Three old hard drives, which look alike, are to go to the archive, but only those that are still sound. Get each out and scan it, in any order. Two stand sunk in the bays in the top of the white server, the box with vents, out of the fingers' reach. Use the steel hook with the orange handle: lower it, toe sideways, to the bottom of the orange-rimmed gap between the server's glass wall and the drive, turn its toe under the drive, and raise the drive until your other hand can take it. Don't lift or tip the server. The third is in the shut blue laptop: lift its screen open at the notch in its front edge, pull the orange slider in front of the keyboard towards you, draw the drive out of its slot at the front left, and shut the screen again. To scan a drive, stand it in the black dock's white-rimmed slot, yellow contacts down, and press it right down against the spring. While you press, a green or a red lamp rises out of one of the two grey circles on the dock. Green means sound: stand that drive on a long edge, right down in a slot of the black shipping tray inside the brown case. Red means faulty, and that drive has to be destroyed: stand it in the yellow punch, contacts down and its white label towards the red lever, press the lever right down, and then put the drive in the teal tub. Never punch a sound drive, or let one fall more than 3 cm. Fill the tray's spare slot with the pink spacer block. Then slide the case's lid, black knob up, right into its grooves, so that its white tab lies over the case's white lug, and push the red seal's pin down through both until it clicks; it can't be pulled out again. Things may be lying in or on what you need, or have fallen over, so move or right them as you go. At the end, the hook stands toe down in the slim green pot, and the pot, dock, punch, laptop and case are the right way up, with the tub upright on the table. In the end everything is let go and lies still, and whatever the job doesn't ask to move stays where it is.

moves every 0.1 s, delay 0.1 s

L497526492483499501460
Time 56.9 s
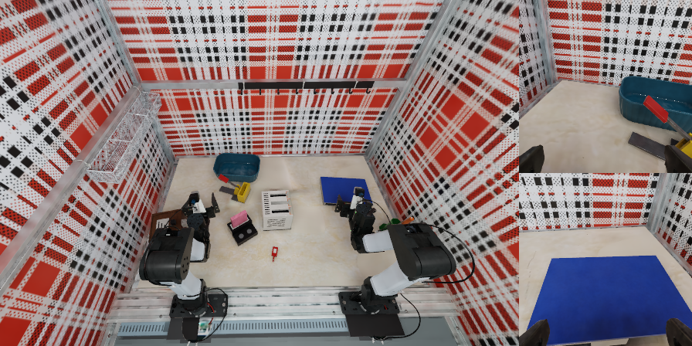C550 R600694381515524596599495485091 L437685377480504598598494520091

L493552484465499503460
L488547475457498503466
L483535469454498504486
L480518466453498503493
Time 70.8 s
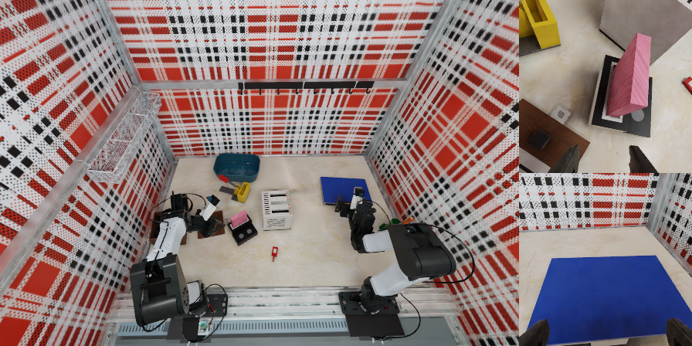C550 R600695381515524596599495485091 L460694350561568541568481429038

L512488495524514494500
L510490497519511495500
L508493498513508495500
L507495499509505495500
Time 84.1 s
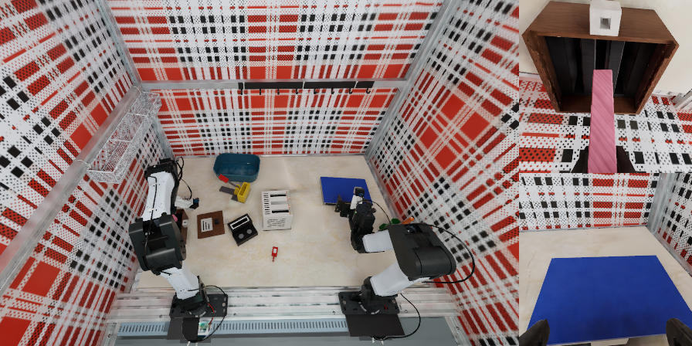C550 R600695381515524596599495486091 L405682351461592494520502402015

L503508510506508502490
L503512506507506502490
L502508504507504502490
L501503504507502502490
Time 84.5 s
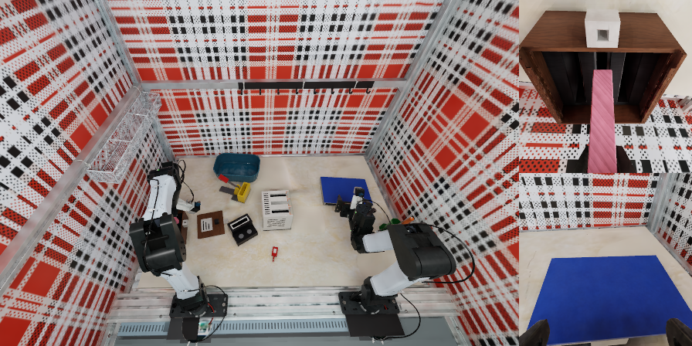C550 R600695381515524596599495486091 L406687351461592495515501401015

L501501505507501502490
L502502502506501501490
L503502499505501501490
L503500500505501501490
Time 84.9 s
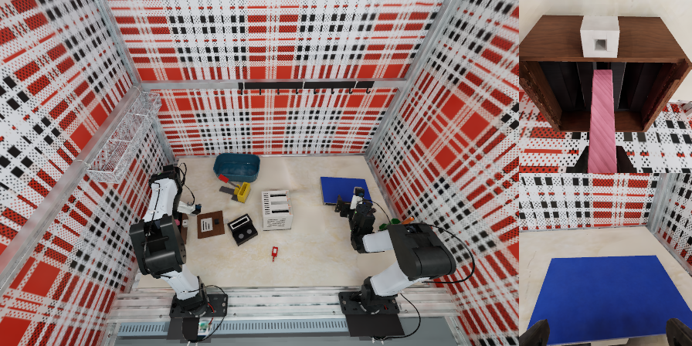C550 R600695381515524596599495486091 L406690351460592497514503401015

L502500502504501501490
L501502504503501500490
L501503504
L501503504
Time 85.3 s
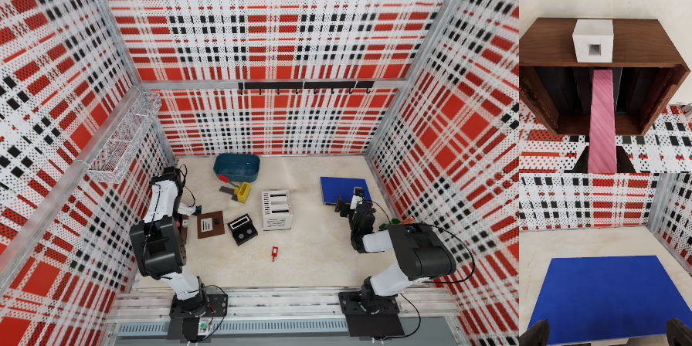C550 R600695381515524596599495486091 L406690350460592497514503401015

L502502503
L502502503
L502501503
L502501503
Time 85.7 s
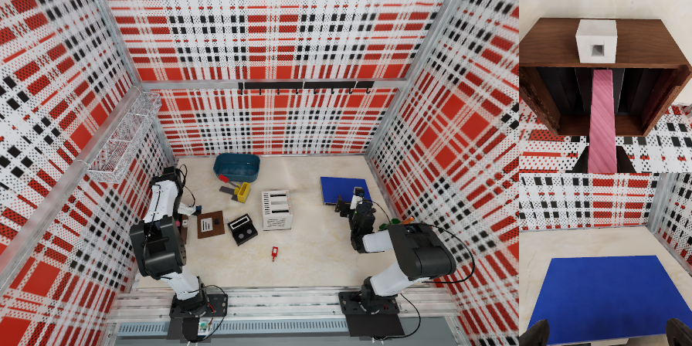C550 R600695381515524596599495486091 L406691351460592498514504401015

L502501502
L502500502
L502499501
L501498501
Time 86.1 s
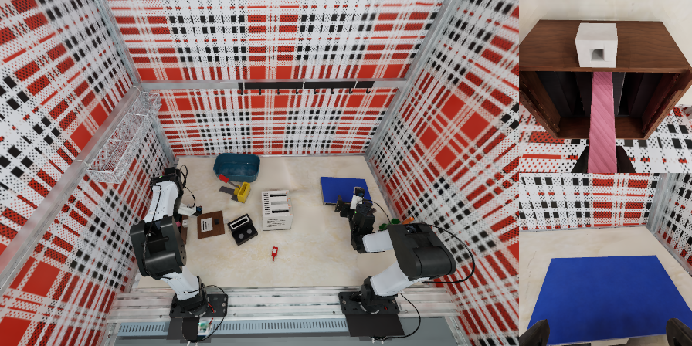C550 R600695381515524596599495486091 L406692351460592498513504401015

L501498500
L501498500
L500498499
hold
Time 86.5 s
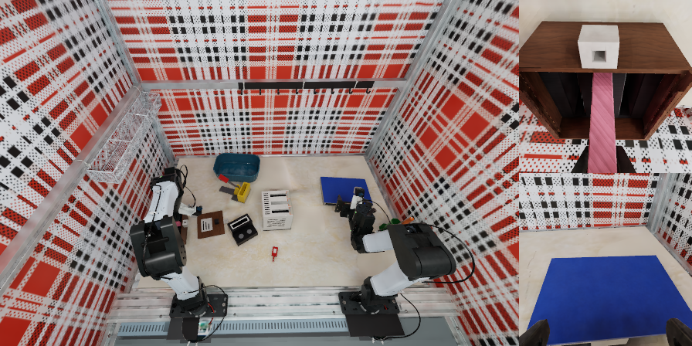C550 R600695381515524596599495486091 L406692351460592499513505401015

hold
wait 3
L500496500501500501490
L500493501
L500495501
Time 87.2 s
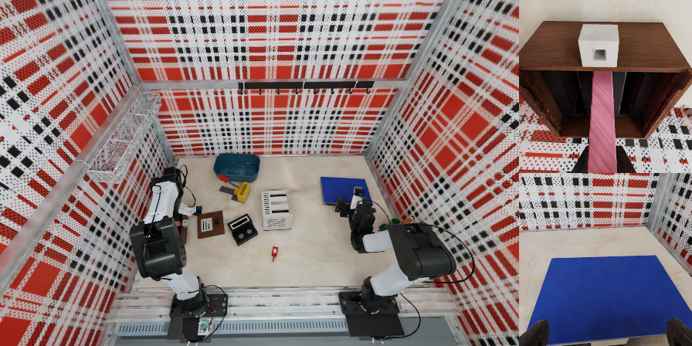C550 R600695381515524596599495486091 L406691351460592500513505401015

L500499502
L500499503
L500499503
L499499502
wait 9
L499502502499500500490
L500504501
L500507501498500499490
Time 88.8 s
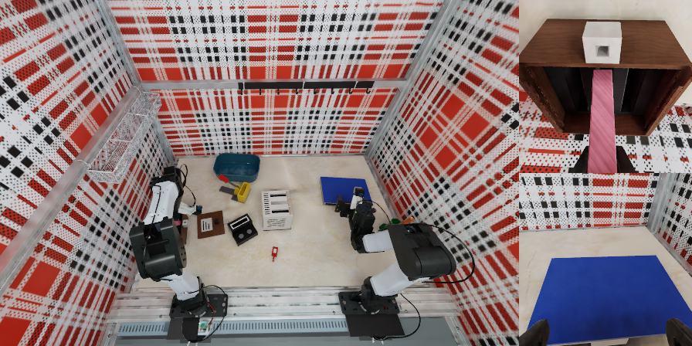C550 R600695381515524596599495486091 L406690352459591501513506401015

L500509500497499499490
L500510500496499499490
L499510500496499499490
L499506501
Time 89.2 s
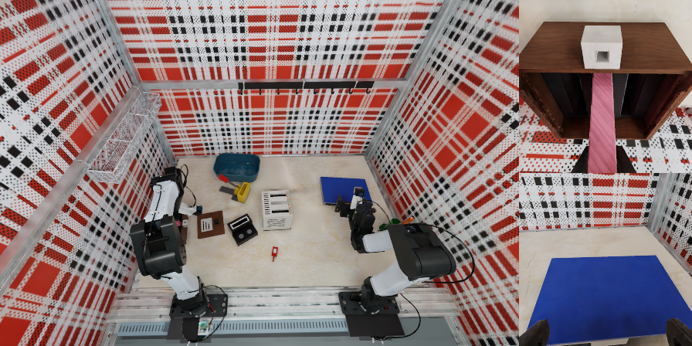C550 R600695381515524596599495486091 L406692352460592499513504401015

L499504501
L500503500
L500503500
L500503500
L500503500
L500503500
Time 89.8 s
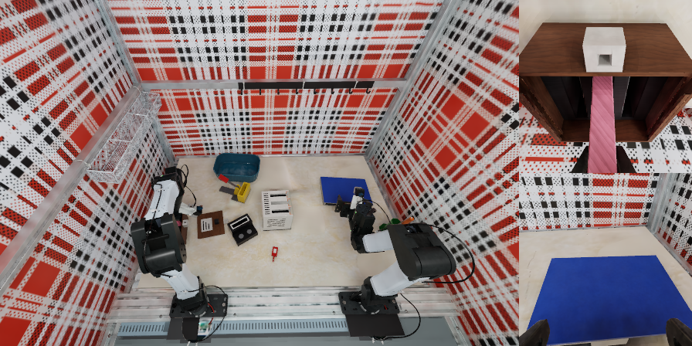C550 R600695381515524596599495486091 L406693352460592498513503401015

L500502500
hold
hold
hold
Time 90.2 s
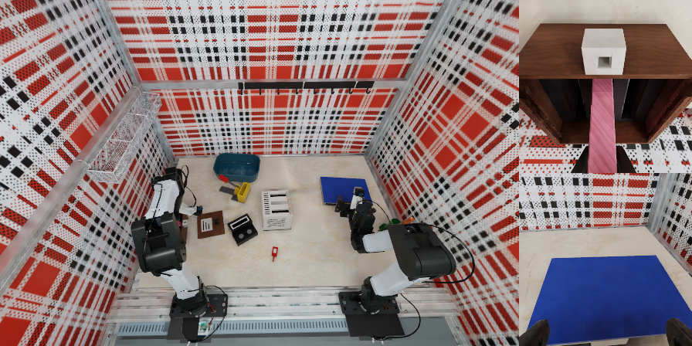C550 R600695381515524596599495486091 L406693352460592497513502401015

hold
L497500499
L493500498
L494500498
L495500499
L498500499
L498500499
L498503500500501501490
L498506502501501502490
L499509501500501503490
L499511500500500504490
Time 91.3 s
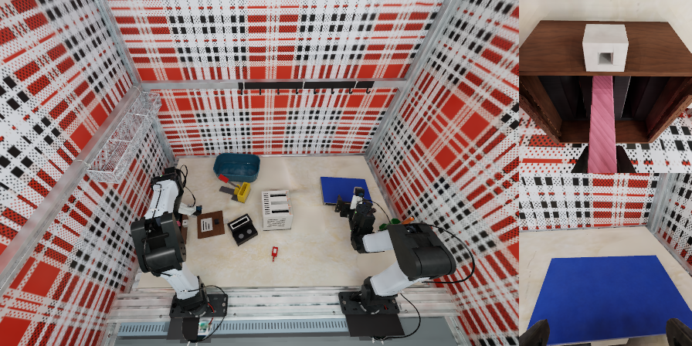C550 R600695381515524596599495486091 L405693352460592497514503401015

L499513500500500506490
L499513500500500508490
L500513500500499508490
L500512500499499509490
